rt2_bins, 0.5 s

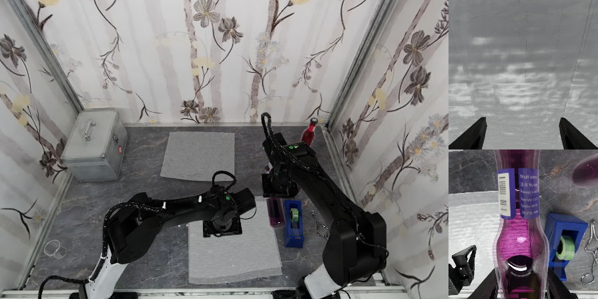R 283 -222 157, 9 1 -100, 0 -100 -1, 49. L 218 -51 20, 6 1 -100, 9 -100 -1, 79. Camera -120 -48 891, 63 -1 -78, -1 -100 1

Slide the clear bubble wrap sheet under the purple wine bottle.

0 128 128 128 128 128 128 173 156 165 127 127 128 118 39
